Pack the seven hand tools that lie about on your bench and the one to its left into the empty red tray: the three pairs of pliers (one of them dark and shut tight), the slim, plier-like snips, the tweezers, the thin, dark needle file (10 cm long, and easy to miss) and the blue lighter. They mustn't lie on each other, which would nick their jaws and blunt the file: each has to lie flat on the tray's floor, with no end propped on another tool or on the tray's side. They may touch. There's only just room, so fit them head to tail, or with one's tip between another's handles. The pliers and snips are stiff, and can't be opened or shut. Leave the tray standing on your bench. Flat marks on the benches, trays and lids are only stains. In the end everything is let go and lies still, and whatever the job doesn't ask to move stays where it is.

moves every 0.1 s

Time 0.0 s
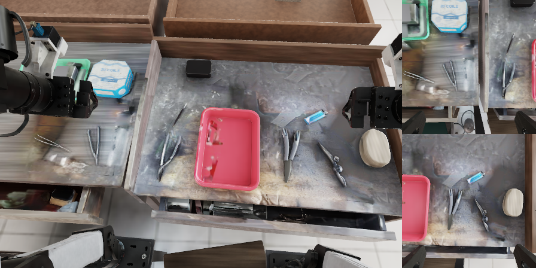C565 R581609307504589546600499494095 L435609316502589545600502491095

L509508500499503500491
L518515500497506500491
L534530501493509501486
L543538502492511501491
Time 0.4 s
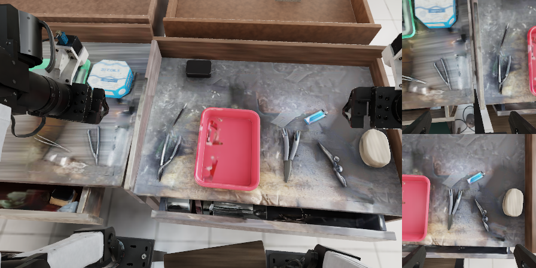C565 R581609307504589546600499494095 L442616315506592538598501481080

L548548502489509502486
L547554504487506503491
L543560507485502504487
L540564508485499505491
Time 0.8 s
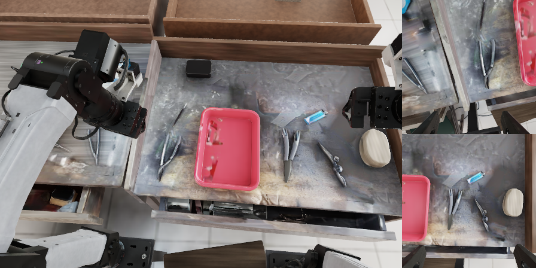C565 R581609307504589546600499494095 L459634314507598520595500468064

L534566507485497505495
L532567506486496504500
L524563505489494503500
L519559505492494503500
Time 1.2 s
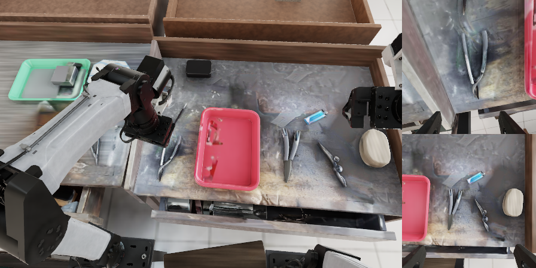C565 R581609307504589546600499494095 L469656314501600503595500468061

L513544504496495502500
L509532505498496501500
L505517504500497500500
L502508502
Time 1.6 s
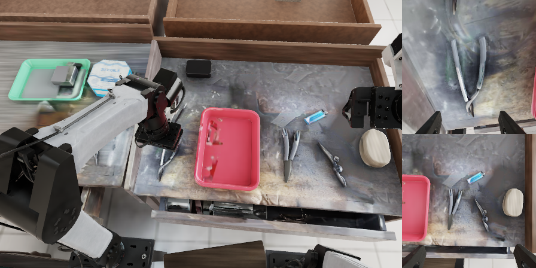C565 R581609307504589546600499494095 L472666316500600501595500470061

L500504499
L499504497
L499504495497498501500
L498504495497498501500
